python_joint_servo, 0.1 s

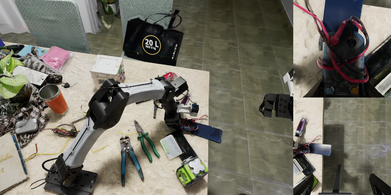R joints -14 77 96 -83 -7 -13, 279 -355 304, 45 2 -89, 1 -100 -1, 95. L joints -42 135 108 -51 24 42, 328 -73 31, -13 -43 -90, -99 -3 15, 61. Camera -104 -17 778, 59 13 -80, 21 -98 0
right.servo_j([-0.238, 1.350, 1.680, -1.446, -0.122, -0.219])
right.gripper.move(0.095)
left.servo_j([-0.728, 2.357, 1.884, -0.890, 0.414, 0.731])
left.gripper.move(0.061)

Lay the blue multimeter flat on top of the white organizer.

left.servo_j([-0.727, 2.343, 1.881, -0.880, 0.419, 0.731])
left.gripper.move(0.021)
